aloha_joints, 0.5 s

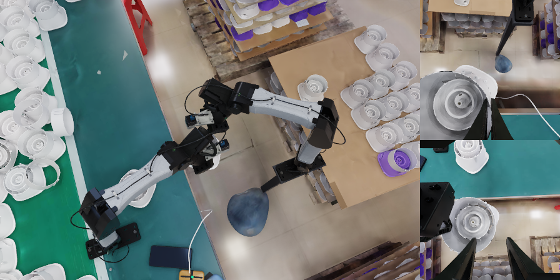R joints 46 98 89 -57 -19 -38, 236 -70 480, 2 50 -87, 100 -3 1, 52. L joints -70 110 94 -48 10 18, 133 -47 436, -2 -46 -89, -100 0 2, 7. Camera -83 36 1374, 29 -11 -95, -37 -93 0
[-1.220, 1.911, 1.637, -0.845, 0.182, 0.311, 0.08, 0.809, 1.713, 1.547, -0.994, -0.333, -0.655, 0.56]

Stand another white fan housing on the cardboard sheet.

[-1.235, 1.932, 1.666, -0.835, 0.171, 0.319, 0.00, 0.832, 1.794, 1.532, -0.915, -0.330, -0.634, 0.57]
